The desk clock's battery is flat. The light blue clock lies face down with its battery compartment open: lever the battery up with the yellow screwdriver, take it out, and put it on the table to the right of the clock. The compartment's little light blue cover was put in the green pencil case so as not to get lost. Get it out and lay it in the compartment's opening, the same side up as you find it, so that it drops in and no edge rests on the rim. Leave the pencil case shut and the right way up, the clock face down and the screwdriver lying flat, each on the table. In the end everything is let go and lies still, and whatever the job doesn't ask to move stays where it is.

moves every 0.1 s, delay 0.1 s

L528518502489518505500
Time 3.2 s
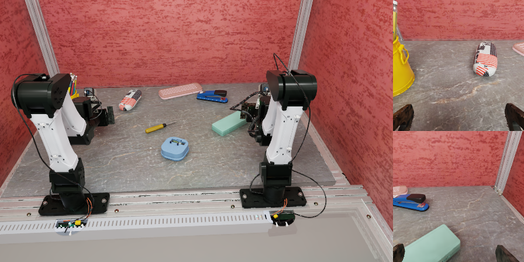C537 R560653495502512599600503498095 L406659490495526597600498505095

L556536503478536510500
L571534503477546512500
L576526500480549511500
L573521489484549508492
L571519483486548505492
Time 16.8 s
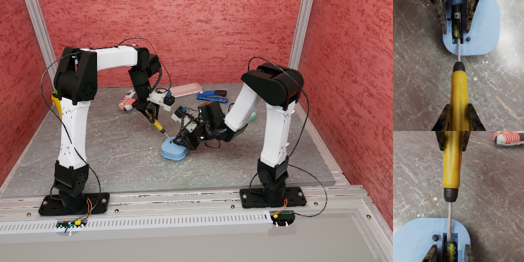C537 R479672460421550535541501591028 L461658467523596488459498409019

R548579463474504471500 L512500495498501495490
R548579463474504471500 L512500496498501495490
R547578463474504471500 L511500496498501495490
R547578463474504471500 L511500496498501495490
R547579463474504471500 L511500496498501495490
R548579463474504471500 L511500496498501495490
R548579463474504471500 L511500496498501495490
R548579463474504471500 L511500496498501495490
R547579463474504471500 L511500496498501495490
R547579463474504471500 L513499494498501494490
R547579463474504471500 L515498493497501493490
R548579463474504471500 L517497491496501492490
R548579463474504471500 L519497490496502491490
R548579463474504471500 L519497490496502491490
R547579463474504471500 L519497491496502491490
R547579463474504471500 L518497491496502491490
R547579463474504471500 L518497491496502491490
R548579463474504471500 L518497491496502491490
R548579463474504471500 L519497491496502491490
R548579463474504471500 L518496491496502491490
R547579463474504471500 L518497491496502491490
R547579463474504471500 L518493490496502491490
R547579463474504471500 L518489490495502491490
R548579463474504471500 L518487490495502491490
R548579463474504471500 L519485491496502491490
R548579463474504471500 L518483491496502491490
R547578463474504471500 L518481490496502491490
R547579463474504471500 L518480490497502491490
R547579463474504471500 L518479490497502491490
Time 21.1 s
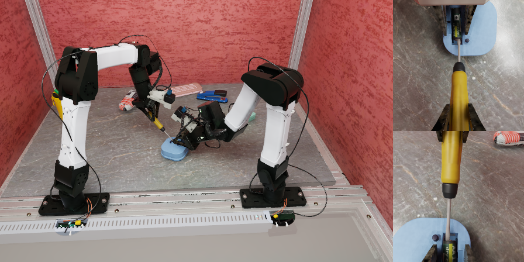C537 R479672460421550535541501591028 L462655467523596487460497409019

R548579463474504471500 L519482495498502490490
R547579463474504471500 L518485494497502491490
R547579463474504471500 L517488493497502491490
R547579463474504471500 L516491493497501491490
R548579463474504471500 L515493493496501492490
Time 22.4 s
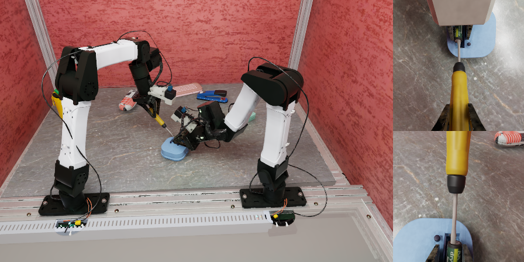C537 R479672459420549534540501592019 L463652467525596487459498409019

R549580464474505470490 L514495494497501492490
R550580465475505470492 L513495496498501493490
R549580464474505470495 L513495496498501493490
R549580464474505470493 L513495496498501493490
R549579465474505470504 L513495496498501493490
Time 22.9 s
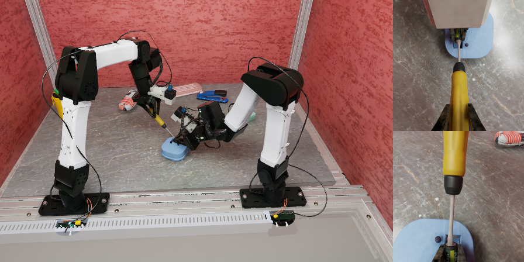C537 R479672459420550534540501592013 L463652467525596487459498409019

R549580464474504470500 L513496496498501493490
R549580464474504470500 L513495496498501493490
R549580464474505470500 L513496496498501493490
R549580464474505470500 L513496496498501493490
R549580464474505470500 L513495496498501493490
R549580464474504470500 L513495496498501493490
R549580464474504470500 L513495496498501493490
R549580464474504470500 L513496496498501493490
R549580464474505470500 L513496496498501493490
R549580464474504470500 L500495499499501499490
R549580464474505470500 L486494501501500504490
R542570469477504474500 L482492500499503502490
R534561475481503478500 L476492499497507501490
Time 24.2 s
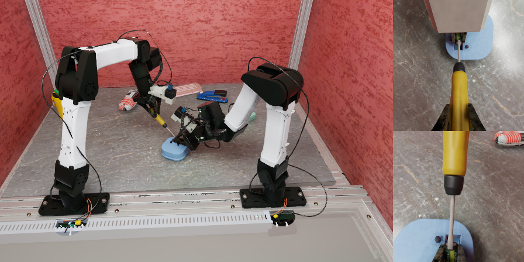C537 R479672459420550534540501592013 L464650466528595485457498410019

R527549480484502482500 L460490511496504495490
R519538486487502486500 L447489519493501489490
R514530489489501489500 L449493547504485491490
R510522492491501492500 L462496566514472495490
R506514495494500494500 L484508561519467500490
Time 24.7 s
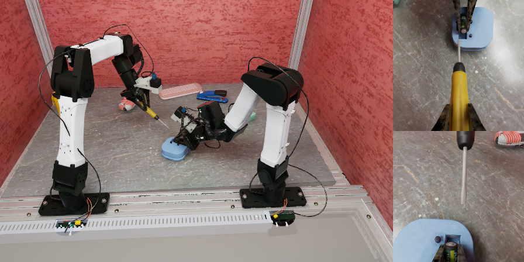C537 R479672459420550534540501592013 L453648479544589491471505404019

R502507497496500496500 L499518552519466501490
R498499500498499499500 L501521542517463499490
R495490502501499502500 L502514544519461497490
R495487503 L500504545520459493490
R494484504 L499498547521458490490
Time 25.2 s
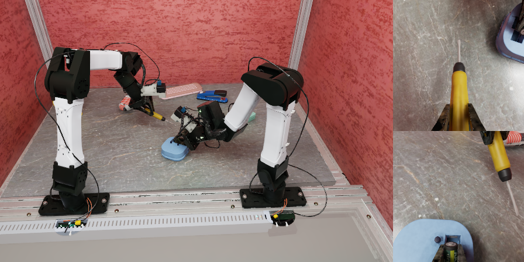C537 R479672460420550534540501592013 L459661484548587511504510401019

R496483503500500500500 L497493543521458486490
R497482502499500498500 L497489539521458483490
R502481497497499496500 L495482534520459479490
R506481493496498494500 L495475532520460476490
R512474492498494490500 L493468527520462472490
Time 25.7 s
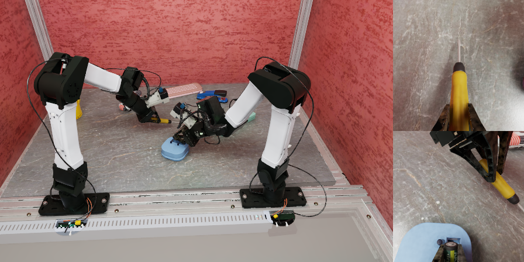C537 R480666459422553533539501592013 L464670483556573539548510413019

R515469492500491487500 L492463523520463470490
R522476491503483481500 L488472517518468473490
R530490488504478476500 L487482515516472476490
R541513480500472471500 L484495516514478484490
R548528472495468468500 L484505518513482490490
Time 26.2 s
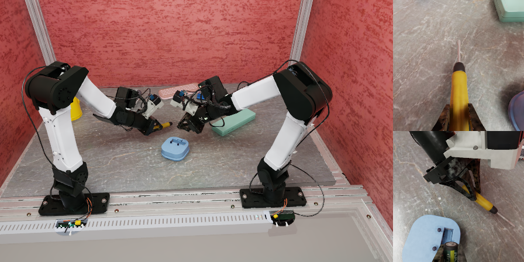C537 R486658459429565525523488597013 L465673477562557553567496426019

R550522464492464472500 L484509522511485496490
R549514458490462476500 L484510522510487499490
R544500458490462485500 L484502525510488500490
R538490461491462491500 L484500524509488502490
R528509472492471497500 L483499521507488503490
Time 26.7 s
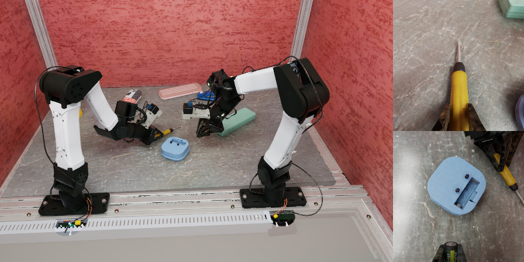C537 R503662451446584499481490598013 L466680478564553556568494427019

R519532480493479500500 L482499519506488503490
R513546482493487500500 L481499518505488504490
R508546485494492500500 L480499518505488504490
R503533490496496502500 L480499518505488504490
R501525492496498502500 L480499518505488504490
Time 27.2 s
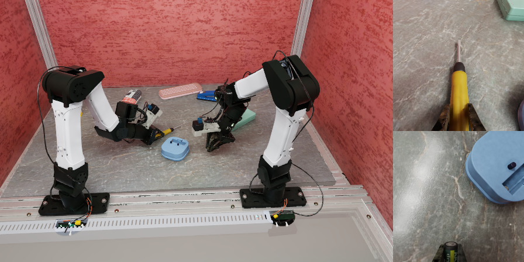C537 R510677445451586485464496593013 L467680478564552556568494427019

R501519490494499501500 L481499517505489504490
R502515487492500500500 L484499514504491504490
R502508488493500500500 L486499511504492503490
R501503489494501501500 L489499508503494503490
R501500491494501501500 L493499505502496502490
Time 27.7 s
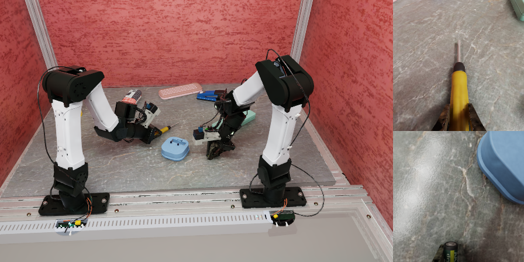C537 R510683444452586484463497593013 L463680481558552563574499433019

R502500491494501500500 L497499503
R502500490494501500500
R502500490494501500500
R502500491494501500500
R502500493495501500500
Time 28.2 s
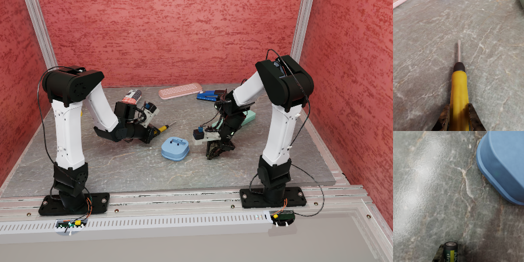C537 R510683444451586483463497593013 L462680482556552565575500434019

R501500493495500500500
R501500495497500500500
R500500498
hold
hold
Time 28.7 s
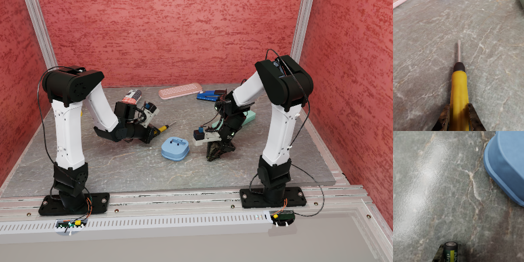C537 R510683442451585480463501593013 L462680482556552565575500434019

hold
hold
R500499501500500500527 L501499499499501500527
R501498500500500500527 L500499498499501500527
R501497500500500500517 L501498499499501500525
R500497502 L501495500
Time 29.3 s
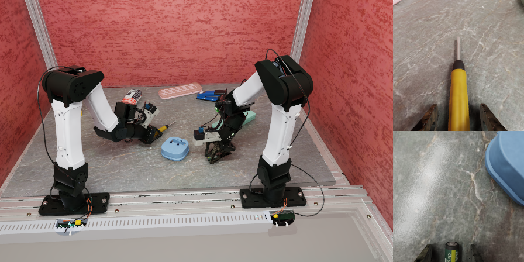C537 R510683441451585479463502593039 L462681482556553564575499434046

R500489501 L501492500500501500500
R500482501500500499500 L500491499499501500500
R502472498499500499500 L500485499497501501500
R504464495498500498500 L500480499496501502500
R511457508504499497500 L504468504495499503500
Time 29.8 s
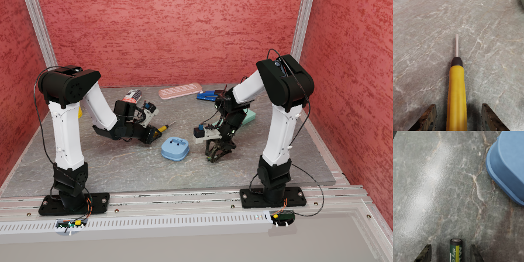C537 R511676441452585476463505593039 L462677481555556561575498434047

R519455521508498496500 L509460508494497504500
R536464542510501494500 L532465515492498506505
R551475554510504492500 L553475518490500508505
R565490556508505491523 L570494511487502510517
R571501552507504490523 L572513504485502513515
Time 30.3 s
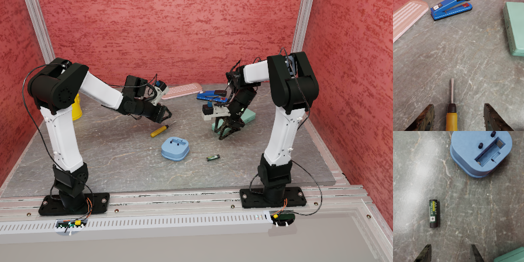C537 R524664459453588490473497596050 L479659490556557559573499432058

R575510542505505491540 L570527493484501515522
R576514536504507493533 L569528487486501516514
R552510521503503494519 L577519480491503512521
R526505509503499495500 L583512477495505508515
R506499502503495496500 L554510482496503506508
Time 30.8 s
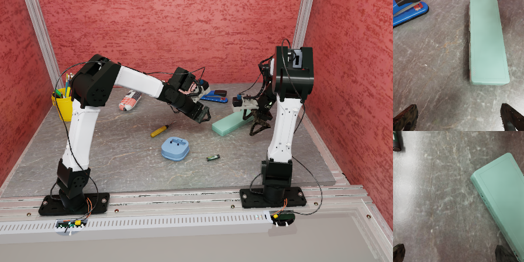C537 R549669472457590498487496599094 L518663483555570545564499423093

R501497502503495497500 L523511491497499505500
R502497502502496497500 L498512498497496505500
R502497502502497497500 L492510507498495504500
R502497502502498497500 L495507507499496502500
R501498500501498497500 L498506506500497501500
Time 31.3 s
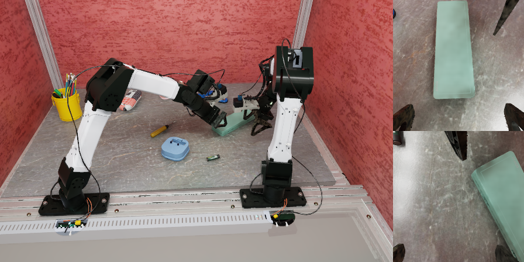C537 R549669473459591498484495599094 L521665481552573543564500423093

R501498500 L499505505
R501498500 L500504503
R501498501 L501501502
R500498500 L502498502
R500498500 L502497501
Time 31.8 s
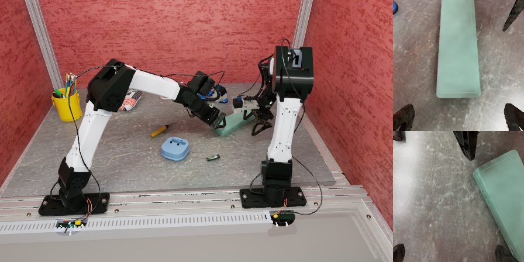C537 R549669473460592498482495598094 L520666482551574544565500424093

hold
hold
hold
hold
hold
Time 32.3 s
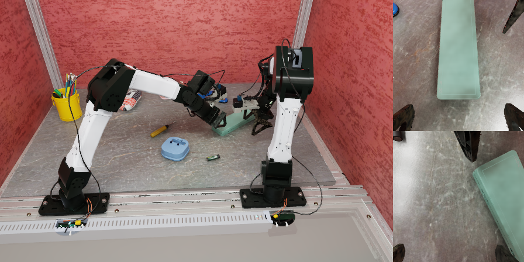C537 R549669473460592498482494598094 L521666482551574544565500424093

hold
L506507505
L512513509499501500500
L517517514
L518517516500501499500
L513514513502501499500
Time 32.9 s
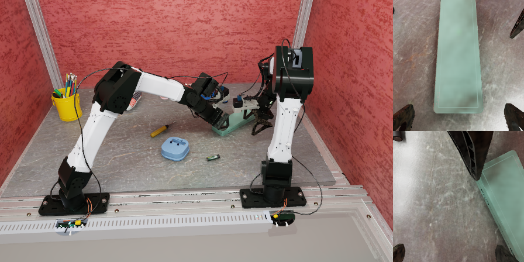C537 R549669473460592498482494598094 L525671486551574544565500424093

L510510510502501498500
L506511504501501499500
L502513501500501500500
L501509500
L500506499
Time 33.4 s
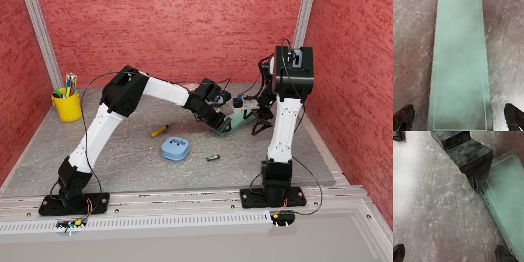C537 R549669473460592498482494598094 L527676488551574544566500424093

L500505499
L499505499
L499506498
L499506498
L499506498
L498506498
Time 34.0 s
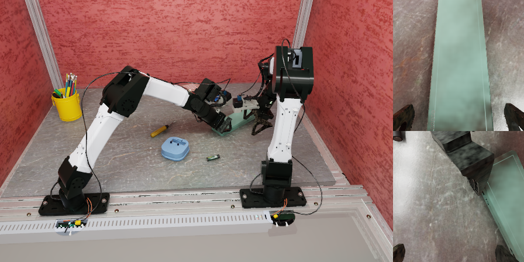C537 R549669473460592498482494598094 L527676488551573545566500425093

L498505498
L499504498
L500502498
hold
hold
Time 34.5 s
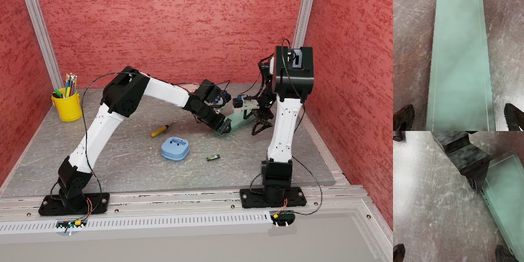C537 R549669473460592498482494598094 L526677488551574544565500424093

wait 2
L500499500500500500495
L500500500500500500495
L500500500500500500494
L500499500501500500494
L500499500501500500494
